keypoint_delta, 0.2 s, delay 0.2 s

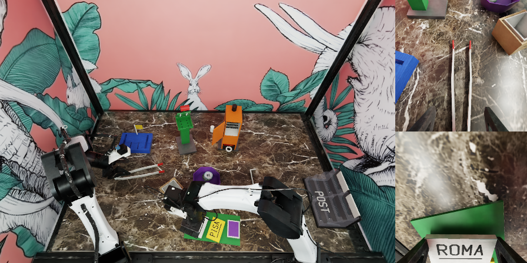R 5 861 268, 1 100 0, 38 0 93, 79. L -288 817 481, 71 68 17, 26 -3 -97, 59. Camera 887, 1 77 64, 100 -2 0

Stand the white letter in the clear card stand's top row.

R500492500499501507495501495 L500500500501500496499500504
